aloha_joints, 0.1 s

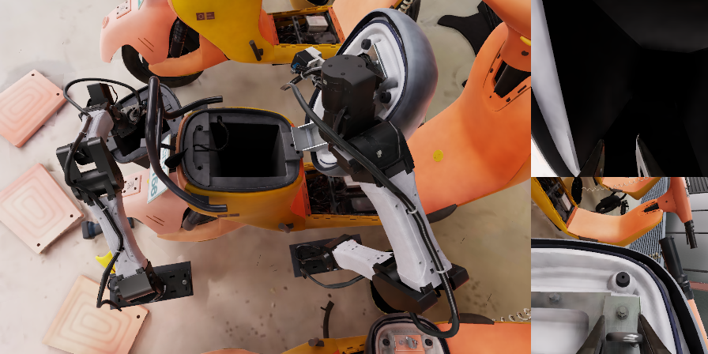R joints 20 78 97 -48 50 -65, 359 -265 864, 80 -52 -30, 22 -21 95, 27. L joints 10 157 119 -32 7 72, 573 342 327, 36 -5 -93, -84 -46 -30, 26. Camera 51 2 1321, 24 -11 -96, -15 -98 8
[0.175, 2.736, 2.071, -0.552, 0.125, 1.259, 0.28, 0.352, 1.362, 1.701, -0.837, 0.875, -1.128, 0.30]

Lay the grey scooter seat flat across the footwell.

[0.176, 2.664, 2.048, -0.564, 0.133, 1.248, 0.30, 0.351, 1.362, 1.758, -0.861, 0.889, -1.140, 0.00]
